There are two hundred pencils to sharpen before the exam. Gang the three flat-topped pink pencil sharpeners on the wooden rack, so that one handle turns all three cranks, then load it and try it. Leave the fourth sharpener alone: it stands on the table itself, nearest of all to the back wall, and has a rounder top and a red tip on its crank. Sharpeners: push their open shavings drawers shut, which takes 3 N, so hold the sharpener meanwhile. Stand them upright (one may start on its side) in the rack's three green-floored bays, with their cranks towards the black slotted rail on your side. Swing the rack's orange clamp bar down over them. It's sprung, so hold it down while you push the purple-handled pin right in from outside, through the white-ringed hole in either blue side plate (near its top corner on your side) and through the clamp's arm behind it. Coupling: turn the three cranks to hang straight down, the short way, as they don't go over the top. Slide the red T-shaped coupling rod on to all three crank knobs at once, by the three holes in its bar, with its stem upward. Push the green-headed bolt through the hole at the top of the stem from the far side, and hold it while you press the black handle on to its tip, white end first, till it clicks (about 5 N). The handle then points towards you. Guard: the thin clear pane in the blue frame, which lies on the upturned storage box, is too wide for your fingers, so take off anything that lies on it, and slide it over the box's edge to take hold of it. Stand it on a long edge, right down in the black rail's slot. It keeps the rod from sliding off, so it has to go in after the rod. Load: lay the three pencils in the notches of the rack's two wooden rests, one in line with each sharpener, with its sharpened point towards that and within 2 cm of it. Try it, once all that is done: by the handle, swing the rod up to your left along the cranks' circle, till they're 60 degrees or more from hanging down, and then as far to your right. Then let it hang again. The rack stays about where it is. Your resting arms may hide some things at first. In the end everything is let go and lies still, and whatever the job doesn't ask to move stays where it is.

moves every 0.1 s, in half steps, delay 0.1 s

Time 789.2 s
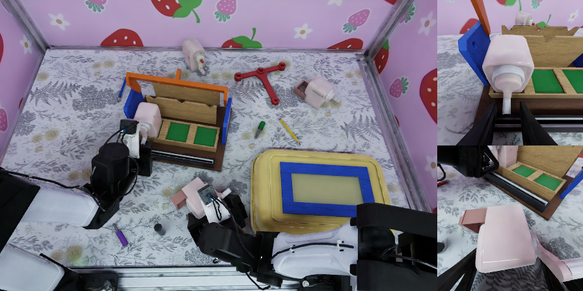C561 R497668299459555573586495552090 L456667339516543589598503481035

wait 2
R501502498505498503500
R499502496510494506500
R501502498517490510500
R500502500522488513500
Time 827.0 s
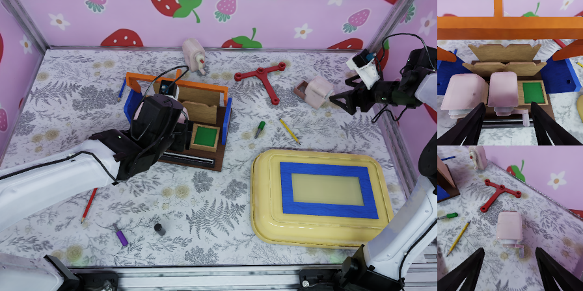C561 R592650378446559560571494570080 L479647339516564575598501478069

L501460440514490467500
L503458439519488460500
L504464450516490465500
L505454455520490456500
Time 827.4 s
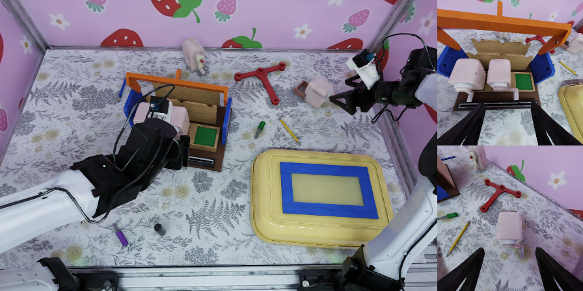C561 R592650378446559560571494570080 L479644329522558578597493479069

L504450460522488449500
L503456454523490443500
L504454458524492438500
L502458475523492436500
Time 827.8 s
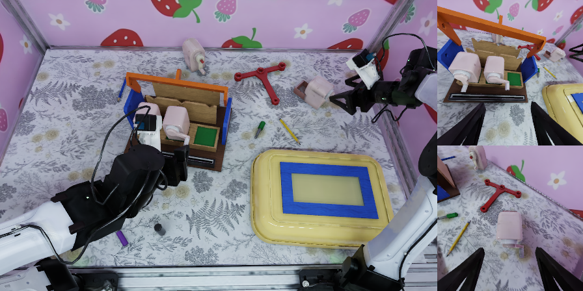C561 R592650378446559560571494570080 L480640320530547583595477479069

L499464482521494435500
L497472497518496433500
L497474505518498432500
L502482514515502430500
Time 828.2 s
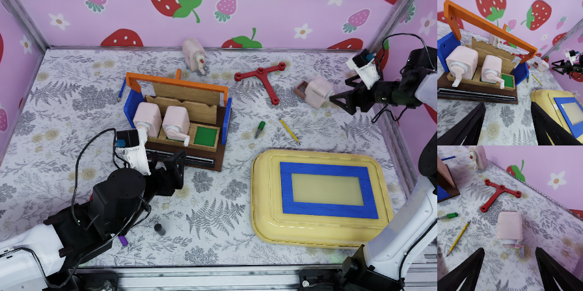C561 R592650378446559560571494570080 L479640317537533587588457479069

L502490524513506429500
L510506532507510432500
L519510534506512434500
L537508530501514448500
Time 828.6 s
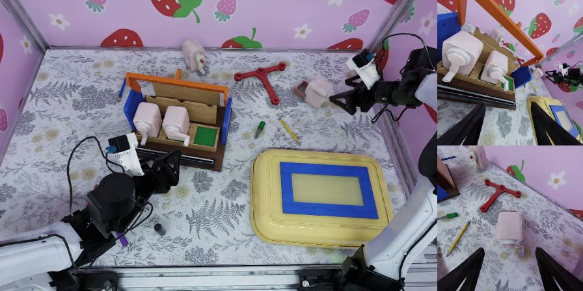C561 R592650378446559560571494570080 L478649322540526588577439483069

L547500521498514461500
L548488517499510471500
L543484524498506478483
L535494524497504486483
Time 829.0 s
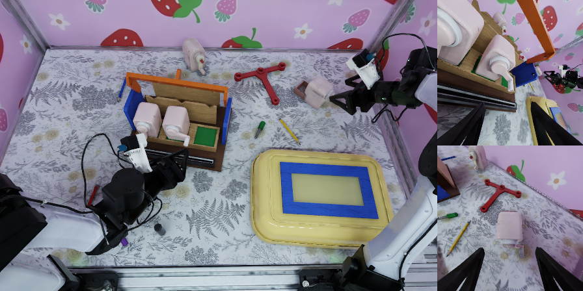C561 R592650378446559560571494570080 L482656326545527585570430485065

L530502519494504491490
L522504513494504493500
L515504511495504495486
L509502510495504495486
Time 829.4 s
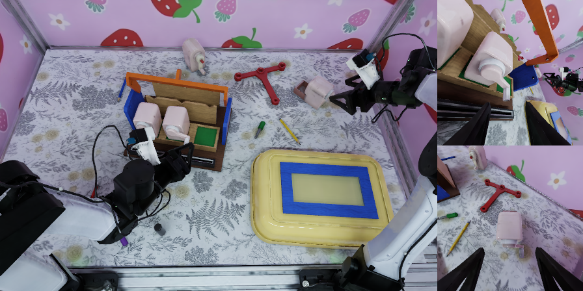C561 R592650378446559560571494570080 L486657330545528585569429486049

L505496513496504493492
L506494515498504492500
L502496516498502492500
L502496516499502494500
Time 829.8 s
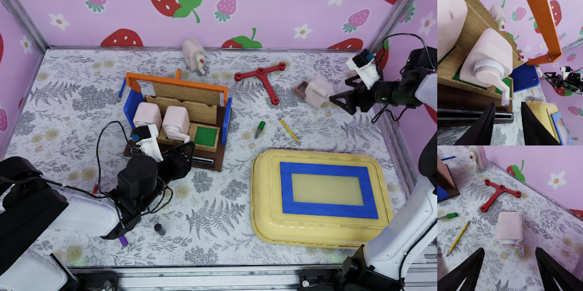C561 R592650378446559560571494570080 L487658332546529584569429487039

L502494510499502494500
L501492506500502494500
L500494502500502494500
L500494502500502494500
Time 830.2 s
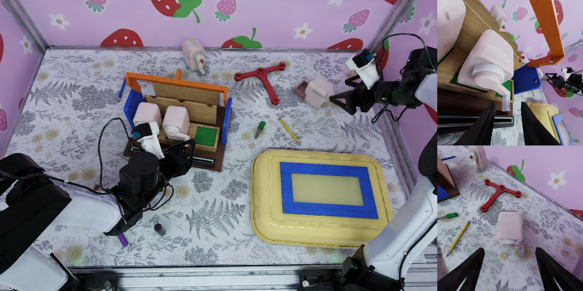C561 R592650378446559560571494570080 L488658333546529584569429487039

L500492502500502494500
L500490502500502492500
L500490502500502494500
L500490500500502494500
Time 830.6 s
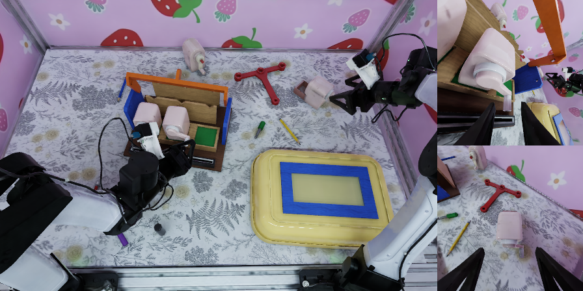C561 R592650378446559560571494570080 L487658333546530583569428488039

L502490500
L502490500
L500490500
L498492500
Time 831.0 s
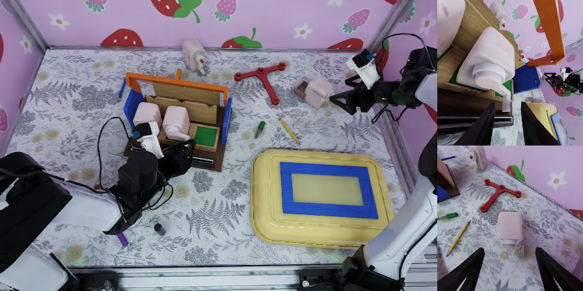C561 R592650378446559560571494570080 L488658333548529583567427487039

L498494500
L499494502
L499496504
L499500502503500505500
L497506503502500510500
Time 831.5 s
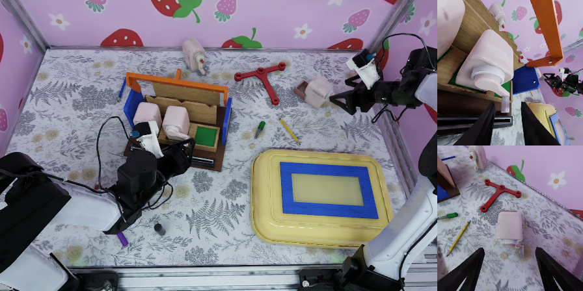C561 R592650378446559560571494570080 L488657334548529583567427487039

L494514501506500525500
L490524501508502539500
L486530502509500551500
L483532504508500558500
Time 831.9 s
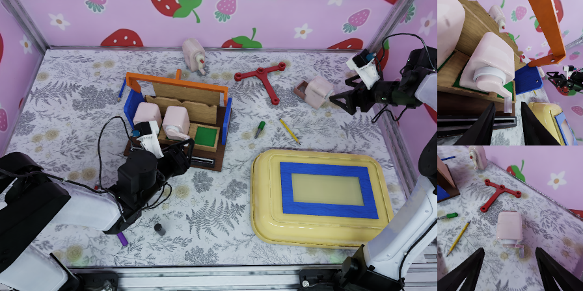C561 R592650378446559560571494570080 L486658334545530584573433485039

L484526504509500560500
L486524502509500562500
L485524500508498564500
L484524500509498566500
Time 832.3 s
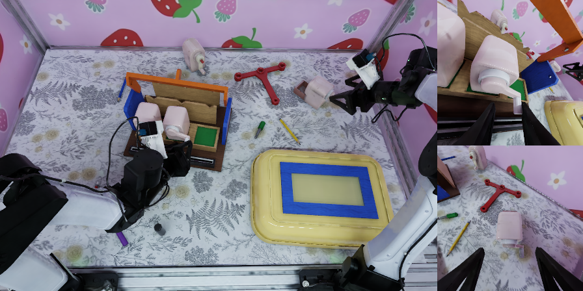C561 R592650378446559560571494570080 L484661335537536585586453482039

L480522501509498566500
L476522502509498566500
L470520504508496562500
L464520505507496558500
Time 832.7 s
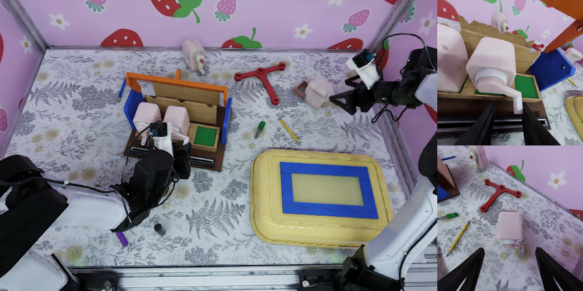C561 R592650378446559560571494570080 L482664335526541588596481480039

L460520506504496547500
L462520505503496534500
L468518504500496525500
L466520503499496519500
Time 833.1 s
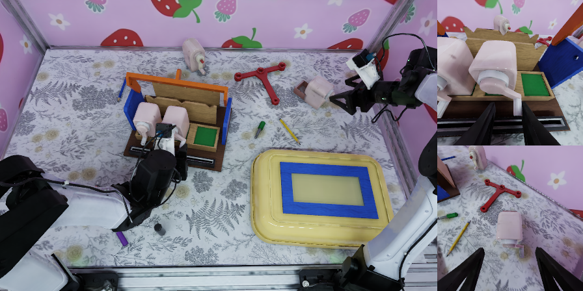C561 R592650378446559560571494570080 L479665336521542589598495479039

L466520503498496517500
L467522500497496513500
L473518499499498511500
L481516497498500509500
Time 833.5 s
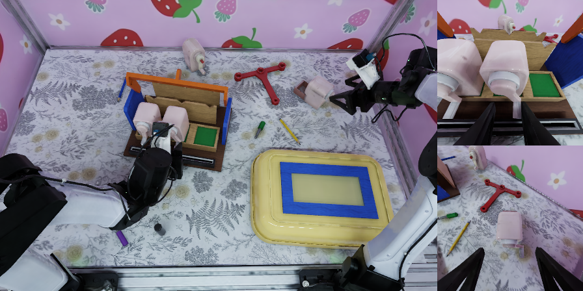C561 R592650378446559560571494570080 L476665337518542589598499481039

L486516495498500509500
L493514496498500509500
L493514496498500507500
L492516494498500507500
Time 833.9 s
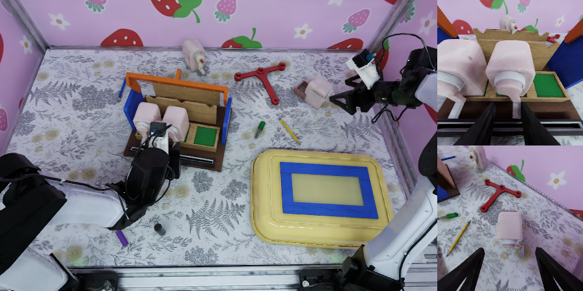C561 R592650378446559560571494570080 L474665337517542589598500481039

L492516494498500507500
L492516494496500507500
L495514495498500507500
L495512497497500505500
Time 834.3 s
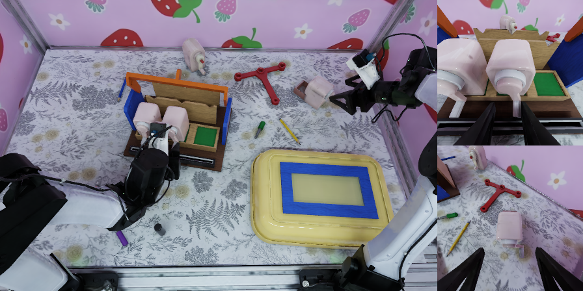C561 R592650378446559560571494570080 L474666337517542589598501481039

L495512497
L498506499
hold
hold
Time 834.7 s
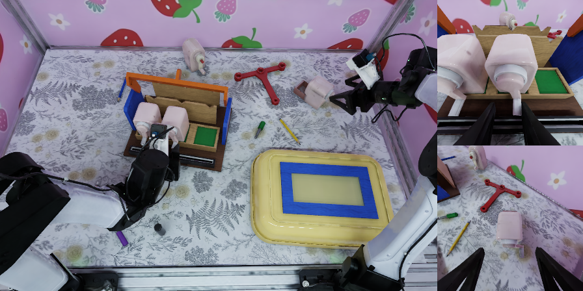C561 R592650378446559560571494570080 L474667336517543589598502480039

hold
L498500500498498500485
L498502500498498500485
L500500500500500500492
hold
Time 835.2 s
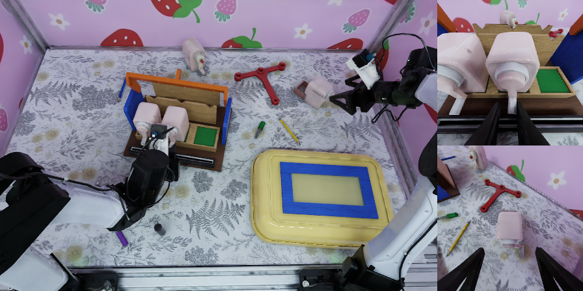C561 R592650378446559560571494570080 L473668336516544589598503481024

hold
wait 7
L508498498
L514498497
L512500497
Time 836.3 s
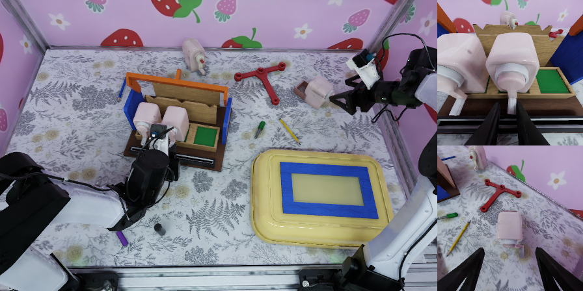C561 R592650378446559560571494570080 L473667336516543589598503481024

L514500498500500500507
L520500497500500500507
L518498499
L518496499
